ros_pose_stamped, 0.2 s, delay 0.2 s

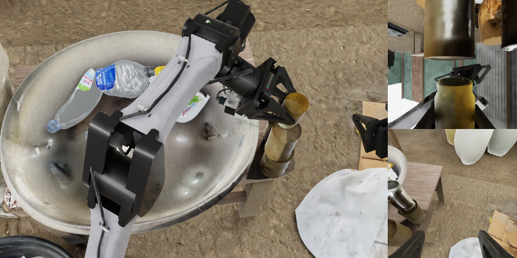R 359 -318 234, 82 27 -50, 33 -94 2, 70. L 340 -142 281, -34 -83 -44, 93 -38 0, 42. Camera -2 20 863, 46 3 -89, 2 -100 -2
right_pose: {position: {x: 0.3588, y: -0.3176, z: 0.2342}, orientation: {x: -0.854, y: -0.150, z: -0.493, w: 0.074}}
right_gripper: {position: 0.0698}
left_pose: {position: {x: 0.3401, y: -0.1418, z: 0.2807}, orientation: {x: 0.705, y: 0.474, z: -0.438, w: 0.296}}
left_gripper: {position: 0.0421}

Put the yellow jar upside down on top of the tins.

right_gripper: {position: 0.0705}
left_pose: {position: {x: 0.3381, y: -0.1431, z: 0.2809}, orientation: {x: 0.701, y: 0.472, z: -0.446, w: 0.296}}
left_gripper: {position: 0.0000}
